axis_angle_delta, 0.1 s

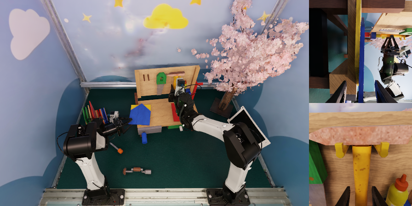R 499 -59 288, 99 12 1, 12 -99 -3, 35. L 358 199 134, 45 -89 -3, 2 -2 100, 45. Camera -124 68 897, 63 -1 -77, -1 -100 1

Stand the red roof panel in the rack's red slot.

right position: -3.7 -0.9 0.7; rotation: 0.41 0.55 0.73 0.8; gripper: 3.4
left position: 0.6 0.0 0.1; rotation: -0.13 -0.65 0.75 0.6; gripper: 4.5
